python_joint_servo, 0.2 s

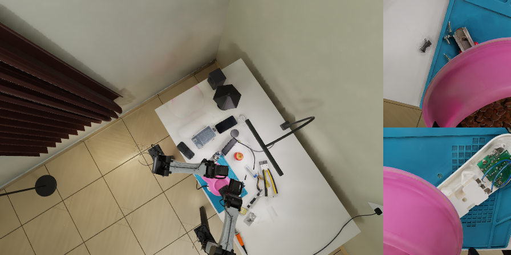R joints 41 106 85 -71 0 39, 255 -81 103, -2 -1 -100, 2 -100 1, 37. L joints -38 98 78 -71 0 -58, 240 110 114, -1 0 -100, 33 -95 0, 12. Camera 207 216 1360, 7 12 -99, 85 -52 -1
right.servo_j([0.712, 1.851, 1.483, -1.231, -0.001, 0.689])
right.gripper.move(0.037)
left.servo_j([-0.667, 1.715, 1.364, -1.231, 0.007, -1.006])
left.gripper.move(0.012)

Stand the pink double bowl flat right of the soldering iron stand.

right.servo_j([0.711, 1.843, 1.481, -1.221, -0.001, 0.688])
right.gripper.move(0.036)
left.gripper.move(0.005)
